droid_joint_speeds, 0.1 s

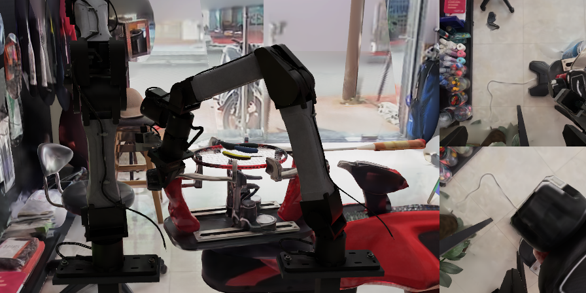R joints 55 108 86 -49 2 6, 242 125 1039, 20 25 -95, 76 -65 -2, 0. L joints 12 76 99 -84 6 11, 275 275 1250, 49 1 -87, 1 -100 -1, 92. Camera -967 62 1501, 95 -6 -29, -6 -100 1

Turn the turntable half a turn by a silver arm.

[-0.10, 0.24, 0.35, -0.12, -0.01, -0.11, 1.00, 0.00, 0.00, 0.00, 0.00, 0.00, 0.00, 0.00]
